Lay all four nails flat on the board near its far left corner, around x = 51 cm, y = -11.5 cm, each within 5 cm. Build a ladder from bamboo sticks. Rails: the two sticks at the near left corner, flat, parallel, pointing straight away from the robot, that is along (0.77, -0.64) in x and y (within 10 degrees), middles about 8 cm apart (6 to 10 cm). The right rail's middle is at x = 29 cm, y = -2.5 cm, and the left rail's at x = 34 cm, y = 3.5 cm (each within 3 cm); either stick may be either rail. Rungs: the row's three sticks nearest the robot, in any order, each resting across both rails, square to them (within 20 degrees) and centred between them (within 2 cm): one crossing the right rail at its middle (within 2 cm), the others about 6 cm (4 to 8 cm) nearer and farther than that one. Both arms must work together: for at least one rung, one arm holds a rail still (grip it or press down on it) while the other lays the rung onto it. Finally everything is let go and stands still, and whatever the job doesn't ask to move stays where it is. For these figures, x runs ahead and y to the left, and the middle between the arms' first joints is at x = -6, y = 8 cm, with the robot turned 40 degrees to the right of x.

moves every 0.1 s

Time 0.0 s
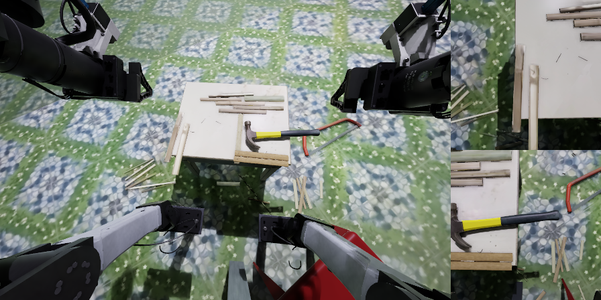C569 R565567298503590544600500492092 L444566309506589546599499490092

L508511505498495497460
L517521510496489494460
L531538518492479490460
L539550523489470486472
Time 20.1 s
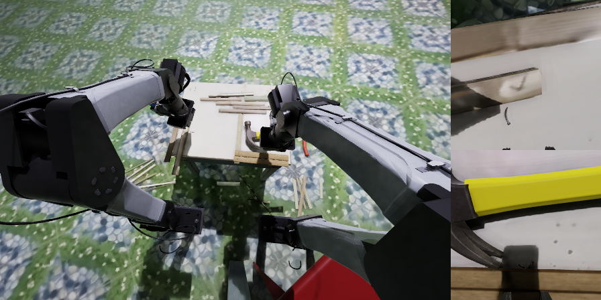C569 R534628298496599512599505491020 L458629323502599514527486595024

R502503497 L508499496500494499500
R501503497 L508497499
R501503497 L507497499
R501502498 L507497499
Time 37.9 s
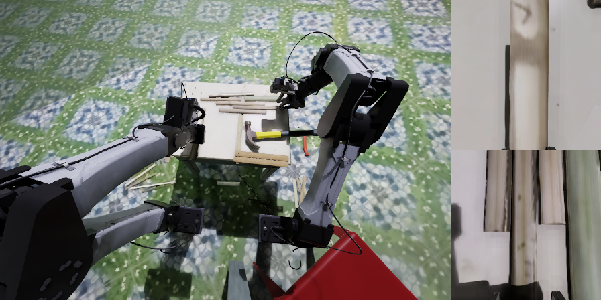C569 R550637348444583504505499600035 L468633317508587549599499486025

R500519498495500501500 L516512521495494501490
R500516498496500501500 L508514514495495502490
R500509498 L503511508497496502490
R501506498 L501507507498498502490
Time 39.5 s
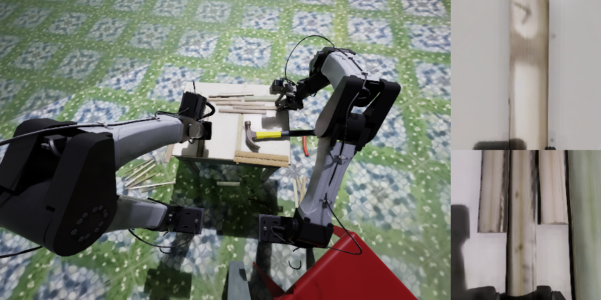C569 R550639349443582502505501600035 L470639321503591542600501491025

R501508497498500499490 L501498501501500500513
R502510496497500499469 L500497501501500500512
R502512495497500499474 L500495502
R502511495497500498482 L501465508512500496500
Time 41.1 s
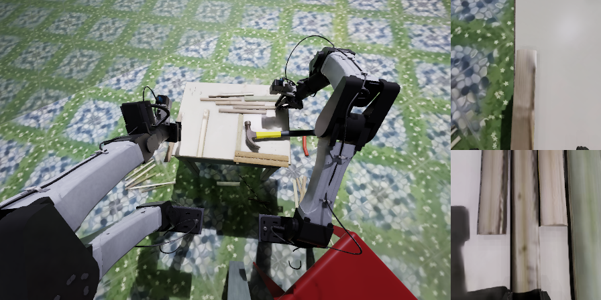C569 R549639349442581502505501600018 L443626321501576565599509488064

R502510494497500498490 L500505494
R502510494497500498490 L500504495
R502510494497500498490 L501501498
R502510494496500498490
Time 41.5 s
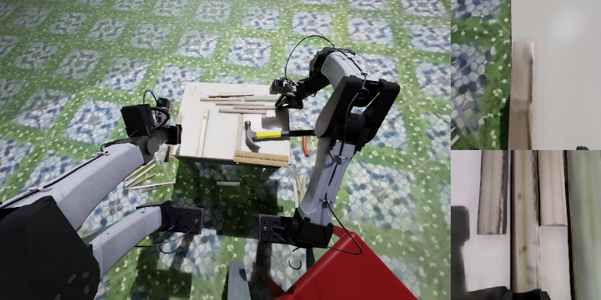C569 R549639349442581502505501600018 L443628319502576564599508486064

R502510494496500498490
R502510495497500498490
R502510496497500498490
R502510495497500498490 L499498500
R502510496497500498490
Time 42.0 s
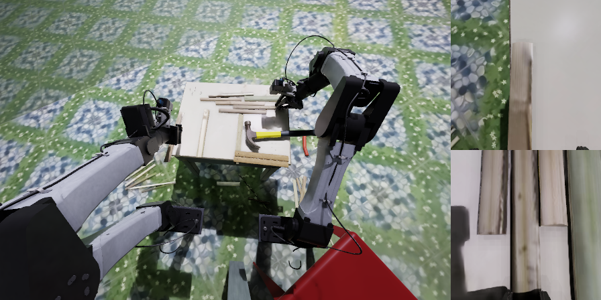C569 R549639349442581502505501600018 L443628319503576565599508486064

R503510495497500498490
R502510496497500498490
R502510496497500498490
R503510495497500498490 L498512497495500499500
R503510496497500498490 L497524494491500499500
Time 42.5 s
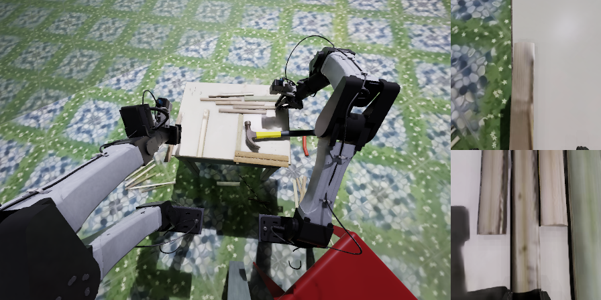C569 R549639349442581502505501600018 L443629319503577564599508486064

R502510496497500498490 L498531492488500499500
R502510496497500498490 L501531492488500498500
R502510496498500498490 L501523493491500499500
R502510496498500498490 L501518495493500499500
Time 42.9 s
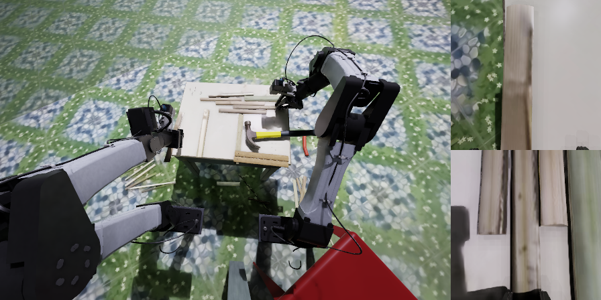C569 R549639349442581502505501600018 L442636317503582556599506486064

R502510494497500498490 L501514496494500499500
R502510494497500498490 L501514496494500499500
R502510494497500498490 L501512497495500499500
R502510494497500498490 L501510497496500499500
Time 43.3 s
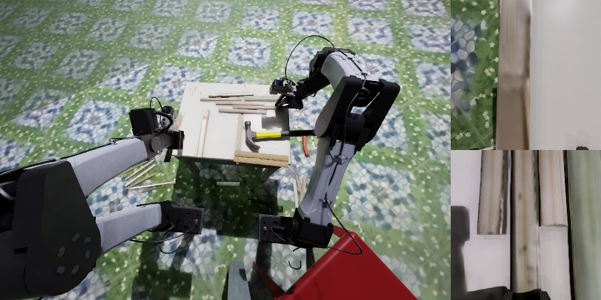C569 R549639349442581502505501600018 L443639316504584554599505486064

R502510494497500498490 L501509497496500499500
R502510494497500498490 L501509497496500500500
R502510494497500498490 L500509497496500500500
R502510494497500498490 L500509497496500500500
R502510494497500498490 L500509497496500500500
R502510494497500498490 L500509497496500500500
R502510494497500498490 L500509497496500500500
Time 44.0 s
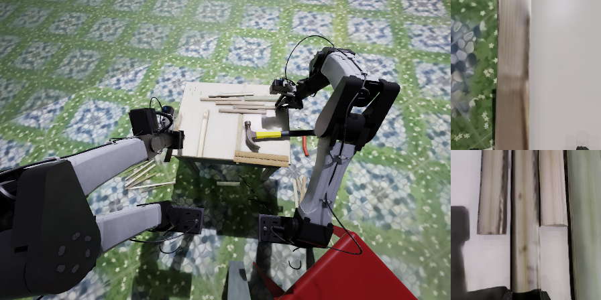C569 R549639349442581502505501600018 L443639316505584554599504485064

R502510494497500498490 L500509497496500500500
R502510494497500498490 L500508496496500500487
R502510494497500498490 L500508495496500500487
R502510494497500498490 L498509494496499501480
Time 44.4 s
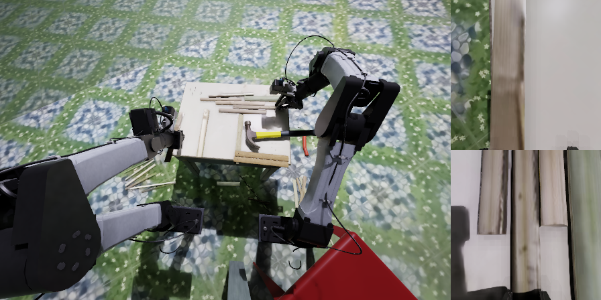C569 R549639349442581502505501600018 L444639316507584554599502484048

R502510494497500498490 L497510494495499502486
R502510494497500498490 L496511493495499502479
R502510494497500498490 L495512492494498503486
R502510494497500498490 L495511492495498503469
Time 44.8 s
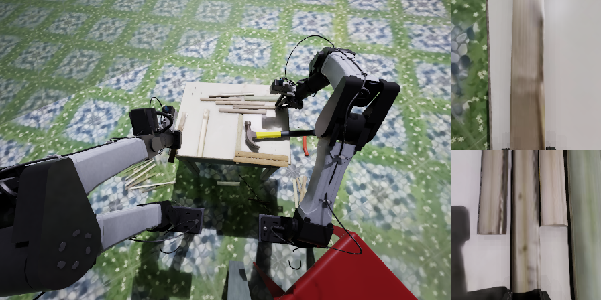C569 R549639349442581502505501600018 L444639316508584554599501484024

R502510494497500498490 L495511492495498503475
R502510494497500498490 L495511492495498503477
R502510494497500498490 L495511492495498503477
R502510494497500498490 L495511492495498503477
R502510494497500498490 L495511492495498503490
R502510494497500498490 L495511492495498503490
R502510494497500498490 L495511492495498503490
R502510494497500498490 L496511492495498503490
R502510494497500498490 L495511492495498503490
R502510494497500498490 L495481502506498504490
R502510494497500498490 L494450511517498506490
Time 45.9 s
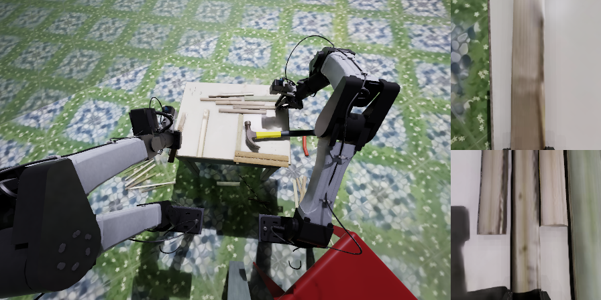C569 R549639349442581502505501600018 L444639316508584554599501484024

R502510494497500498490 L507454519516495504490
R502510494497500498490 L522470526511494501490
R502510494497500498490 L526502519498493498490
R502510494497500498490 L519513517494491498490
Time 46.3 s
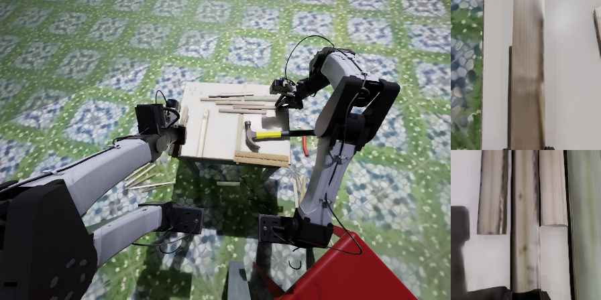C569 R549639349442581502505501600018 L449632320505579561599506485024

R502510494497500498490 L509513513495491499490
R502510494497500498490 L504512509496493500490
R502510494497500498490 L502505509498495500490
R502510494497500498490 L502501510499497500490
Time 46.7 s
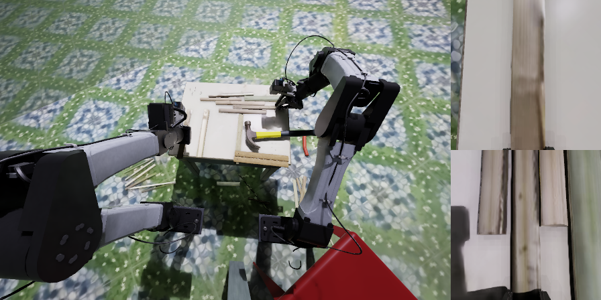C569 R549639349442581502505501600018 L451639320502584554600504491024

R502510494497500498490 L502500507
R502510494497500498490 L502500504
R502510494497500498490 L502500503
R502510494496500498490 L502500503
R502510494497500498490 L502500503
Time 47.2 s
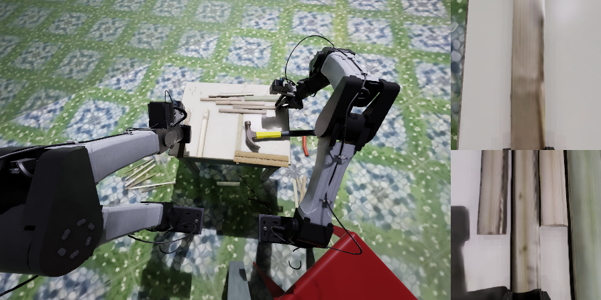C569 R549639349442581502505501600018 L451639321501584554600504491024

R502510495497500498490 L502500503
R502510494497500498490 L502500502
R502510494497500498490 L502500502
R502510494497500498490
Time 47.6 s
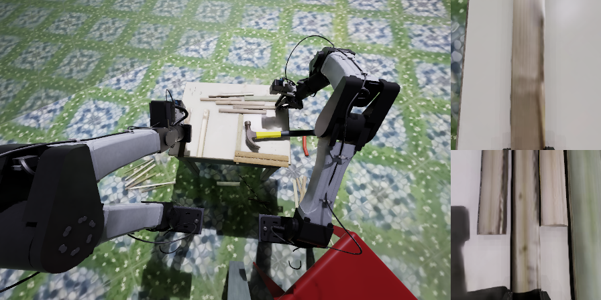C569 R549639349442581502505501600018 L451639322500584554600504492024

R502510494497500498490
R502510494497500498490
R502510494497500498490
R502510494497500498490
R503477500505500496490 L500502499
R505445506513500495490 L500503498
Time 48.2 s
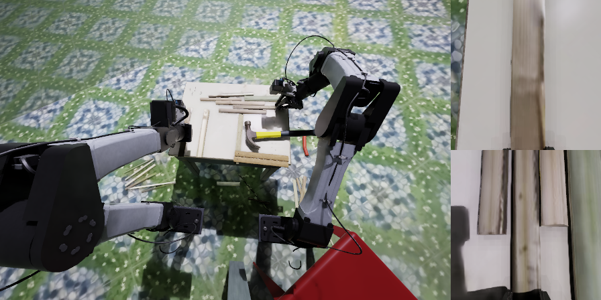C569 R549639348442582502505501600018 L451639322500585553600504493024

R492426505517500494490 L500505498499500500490
R478407507522500494490 L500507497
R450423501518501497490 L500506497
R429452492510502500490 L500506496
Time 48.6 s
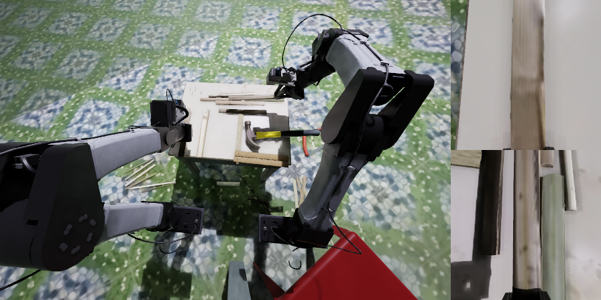C569 R541622350447583516503483599018 L451639322500584554600504493024

R418481481500503503490 L500506496
R418495478495505504490 L500506496
R422493480496507504490 L500506496
R424485483498508504490 L500506496
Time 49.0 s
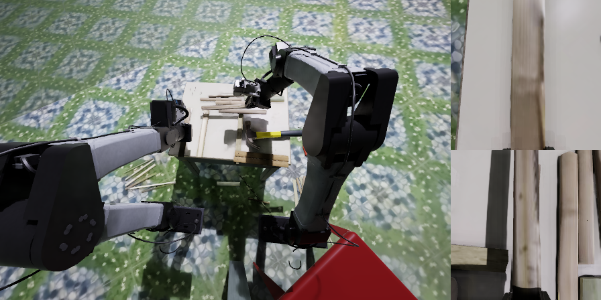C569 R513630343446584509501489599018 L451639322500584554600504493024

R426479484498508504490 L500506496
R428479485498508505490 L500506496
R439485487498508504490 L500506496
R449492488497508503490 L500506496
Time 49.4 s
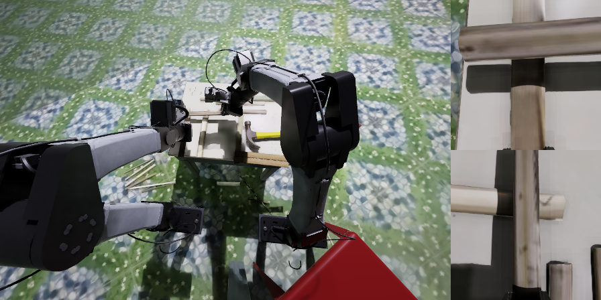C569 R489632338445583507503493600018 L451639322500584554600504493024

R470502491495507501490 L500506496
R484512493493506500490 L500506496
R495516496494505500490 L500506496
R499512499496504500490 L500506496
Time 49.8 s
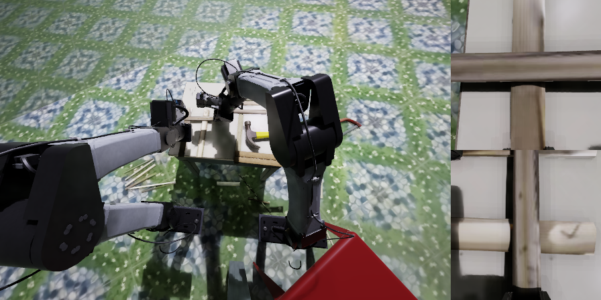C569 R483637335445583503506501600018 L451639322500584553600504493024

R500502501499503500490 L500506496
L500506496
L500506496
L500506496
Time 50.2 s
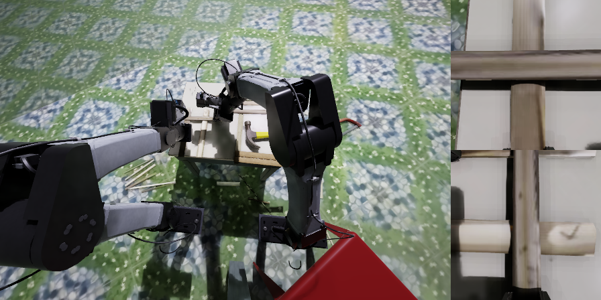C569 R482637335445583503507501600018 L451639322500584553600504493024

L500506496
R502501501 L500506496
R502501500 L500506496
R502501500 L500506496
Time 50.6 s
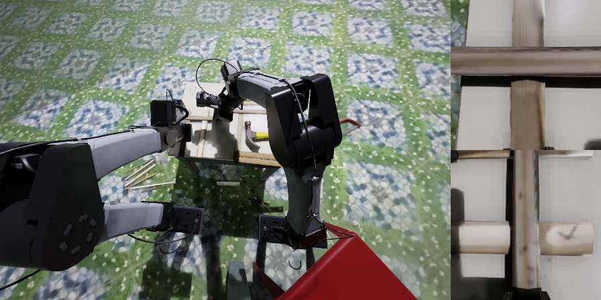C569 R482637335445583503508501600018 L451639322500584553600504493024

R502500500500501499519 L500506496
R502500499500500499519 L500506496
R501498499500500500515 L500506496
R498491501 L500506496
